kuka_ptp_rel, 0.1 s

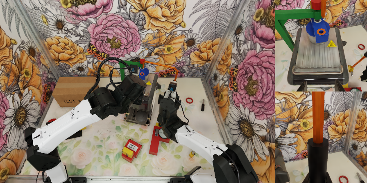R joints 33 76 41 31 52 2, 377 -219 291, 94 -34 -2, -34 -94 0, 18. L joints -59 102 117 -57 -37 -27, 312 -33 374, 82 -22 -52, -26 -97 -1, 39. Camera -124 -52 883, 64 1 -77, 1 -100 -1

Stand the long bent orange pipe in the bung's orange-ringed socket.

R: PTP_REL {A1 0.13, A2 0.54, A3 -0.90, A4 1.51, A5 0.10, A6 0.03}
R: GRIP(0.0)
L: GRIP(40.1)
